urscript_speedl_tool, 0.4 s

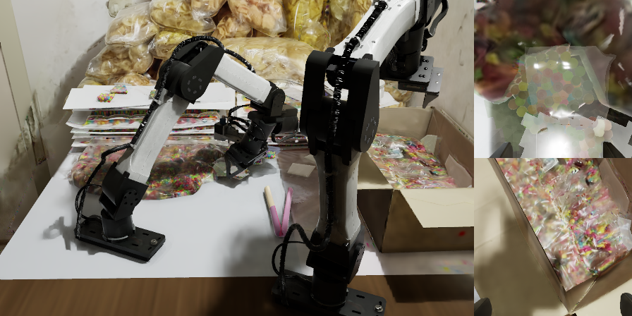R 319 324 847, 21 88 43, 91 -2 -41, 94. L 1 619 1078, -38 90 23, 57 3 82, 63. Camera 642, 0 48 88, 100 0 0

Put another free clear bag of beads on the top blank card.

speedl(in_tool([0.000, 0.000, 0.000, 0.00, 0.00, 0.00]), a=5) # right
rq_move(0) # right
speedl(in_tool([0.001, -0.005, 0.006, 0.03, 0.01, 0.01]), a=5) # left
rq_move(80) # left
